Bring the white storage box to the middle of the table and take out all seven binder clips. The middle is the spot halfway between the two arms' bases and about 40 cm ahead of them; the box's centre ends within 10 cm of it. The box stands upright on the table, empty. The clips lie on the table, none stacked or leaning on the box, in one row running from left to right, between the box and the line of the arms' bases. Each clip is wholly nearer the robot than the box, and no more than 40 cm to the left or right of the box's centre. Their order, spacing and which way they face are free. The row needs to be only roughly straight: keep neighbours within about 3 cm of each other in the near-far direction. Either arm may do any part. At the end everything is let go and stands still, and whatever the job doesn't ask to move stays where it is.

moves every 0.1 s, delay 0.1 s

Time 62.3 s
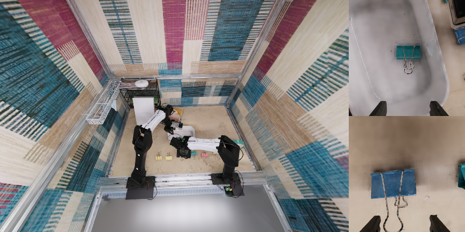C551 R512715317497600500600503494051 L494696363535592484472494404045

R548448513510494502516 L509514502501501495500
R568469516511492499509 L516525504503501491500
R577485515512490495500 L524528506505501487500
R578492513512489493500 L527530502504501489500
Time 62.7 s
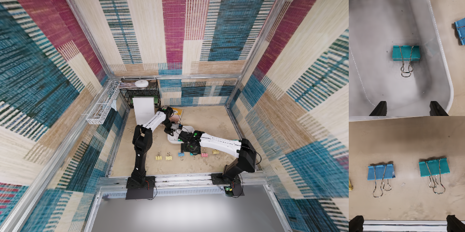C551 R526698321493599507600507496087 L494703361536592482472493404045

R576493514512488494500 L528527499503501491500
R575491515512488494500 L526520499502500494500
R575491515512487494500 L520518497500499496500
R571492514511488494500 L516516499499498496500
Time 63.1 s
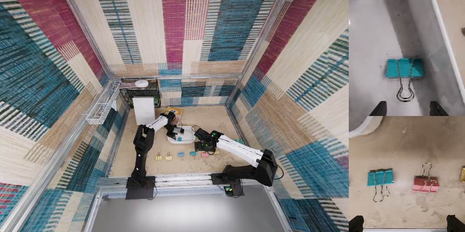C551 R551697325496599516600504501087 L499711359540590483469495405045

R568493512509488494500 L513517499498498497500
R552494509507492496500 L511514500498499497500
R537495506505495498500 L510511500498499497500
R516497502503496500500 L508511499497499498500
